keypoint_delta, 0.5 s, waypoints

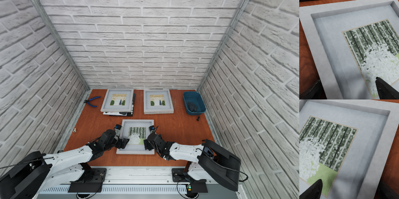R 8 775 257, -39 74 54, 90 20 38, 86. L -186 775 264, 41 74 54, 89 -21 -40, 83. Camera 802, 1 78 63, 100 -1 0

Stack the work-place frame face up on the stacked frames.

R491493504499495501488497501 L505492501502495498514498499
